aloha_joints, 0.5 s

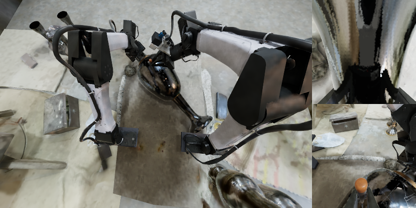R joints 20 113 84 -39 -59 -63, 353 55 305, -10 88 -47, 99 11 -1, 11. L joints -4 136 95 -22 1 -50, 546 188 132, 47 -3 -88, 63 -69 36, 70. Camera 50 1 709, 25 6 -97, 8 -100 -4
[-0.070, 2.365, 1.662, -0.385, 0.012, -0.870, 0.77, 0.344, 1.968, 1.467, -0.686, -1.023, -1.104, 0.12]

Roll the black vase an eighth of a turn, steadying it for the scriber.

[-0.070, 2.365, 1.662, -0.385, 0.012, -0.870, 0.55, 0.284, 2.012, 1.565, -0.615, -1.107, -0.981, 0.00]
